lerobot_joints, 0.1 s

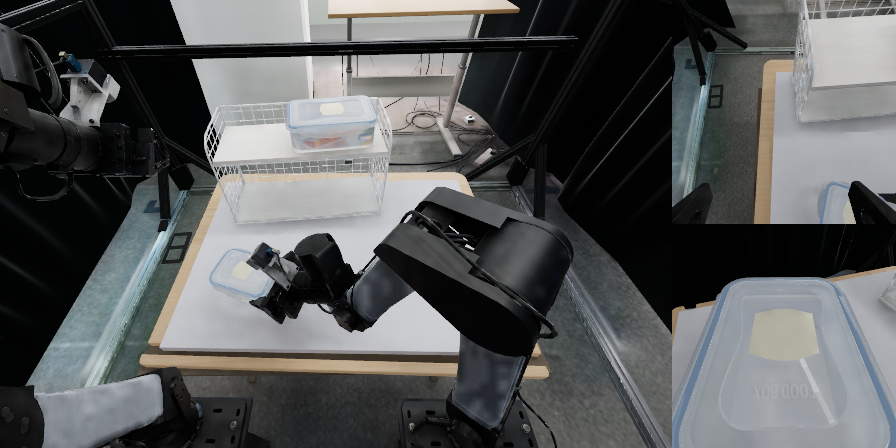R joints 48 106 32 44 -21 -11, 236 126 55, 28 85 -45, 95 -32 -1, 82. L joints 19 71 83 -59 13 14, 321 300 309, 70 0 -72, 0 -100 0, 94. Camera -55 -34 585, 65 2 -76, 1 -100 -2
{"right_j1.pos": 48.5, "right_j2.pos": 105.5, "right_j3.pos": 32.4, "right_j4.pos": 44.1, "right_j5.pos": -20.8, "right_j6.pos": -10.7, "right_grip.pos": 86, "left_j1.pos": 19.3, "left_j2.pos": 71.3, "left_j3.pos": 82.5, "left_j4.pos": -58.6, "left_j5.pos": 13.3, "left_j6.pos": 13.6, "left_grip.pos": 99}

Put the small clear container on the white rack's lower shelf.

{"right_j1.pos": 47.9, "right_j2.pos": 103.5, "right_j3.pos": 32.3, "right_j4.pos": 42.6, "right_j5.pos": -16.0, "right_j6.pos": -8.4, "right_grip.pos": 44, "left_j1.pos": 19.3, "left_j2.pos": 71.3, "left_j3.pos": 82.5, "left_j4.pos": -58.6, "left_j5.pos": 13.3, "left_j6.pos": 13.6, "left_grip.pos": 100}
